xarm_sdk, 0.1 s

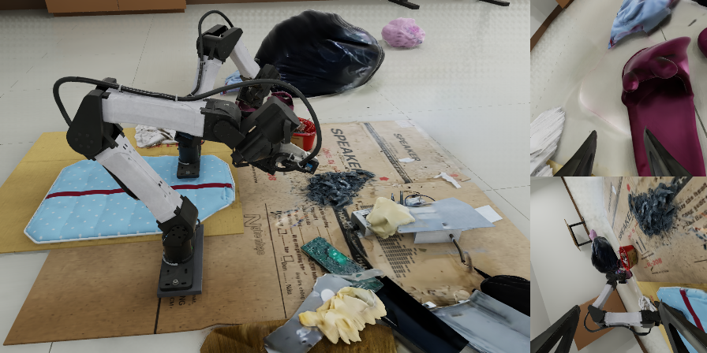R 258 -105 264, 47 80 -37, -42 -17 -89, 91. L 204 638 68, -34 77 -53, 88 6 -47, 52. Camera 132 -910 687, 9 84 -54, 99 -10 0
right.set_servo_cartesian([257.8, -105.3, 264.1, -112.6, 15.0, -36.4])
right.set_gripper_position(847)
left.set_servo_cartesian([203.8, 637.7, 68.1, -138.3, -44.5, 61.9])
left.set_gripper_position(483)

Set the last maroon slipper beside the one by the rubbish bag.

right.set_servo_cartesian([257.9, -105.3, 264.3, -112.6, 14.9, -36.4])
right.set_gripper_position(849)
left.set_servo_cartesian([224.7, 608.7, 89.9, -148.0, -49.8, 63.0])
left.set_gripper_position(747)
